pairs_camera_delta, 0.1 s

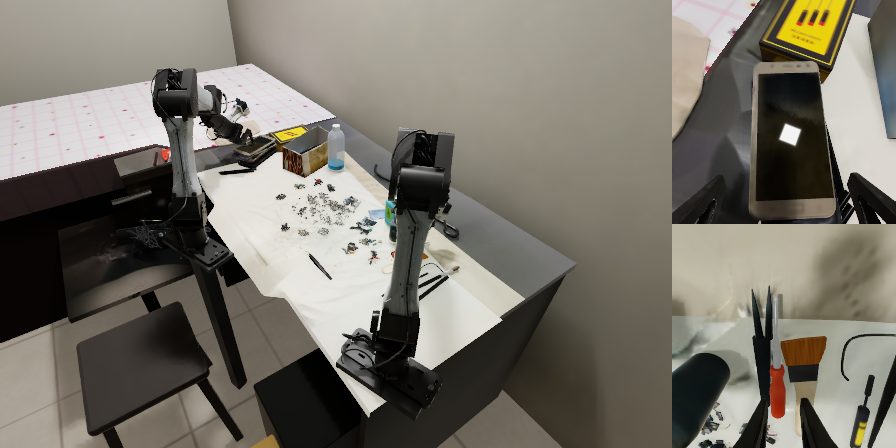R 197 46 996, 5 77 64, 45 55 -70, 26. L -346 -311 1391, 38 24 89, 82 36 -44, 95. Camera 717, 0 -78 -63

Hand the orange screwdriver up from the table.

R: position x=+1 y=+6 z=+13 rotation rx=+1.6 ry=+0.3 rz=-0.3 grip=-1 | L: position x=+2 y=+16 z=+8 rotation rx=-0.9 ry=-0.3 rz=-0.3
